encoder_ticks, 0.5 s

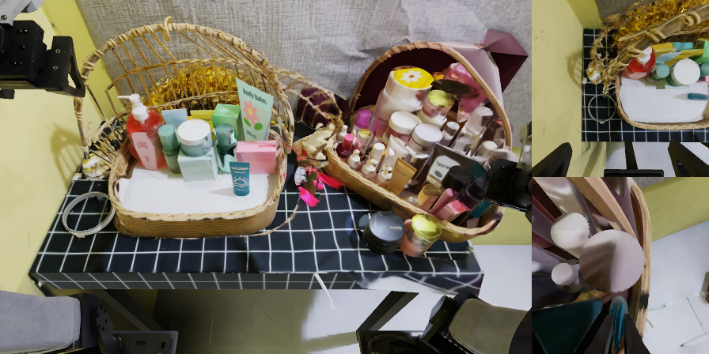R joints -40 65 38 -27 -11 -15, 248 -409 103, 56 -22 -80, -37 -93 -1, 11. L joints 13 76 98 -85 6 11, 268 297 303, 45 0 -89, 1 -100 0, 92. Camera -85 1 555, 62 0 -78, 0 -100 0
1593,2785,2477,1742,1928,1882,11,2198,2909,3159,1081,2119,2175,92

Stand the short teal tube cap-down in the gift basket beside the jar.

1591,2762,2686,1512,1927,1881,0,2198,2909,3159,1081,2119,2175,92
